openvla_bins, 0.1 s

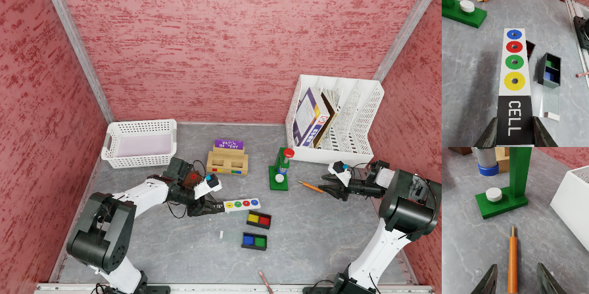R 400 139 971, -75 -3 66, 49 -70 53, 47. L -25 205 860, 80 41 45, 15 59 -79, 38. Camera 884, 2 -64 -77

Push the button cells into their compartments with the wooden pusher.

128 128 129 128 128 128 129 129 128 126 128 131 128 0
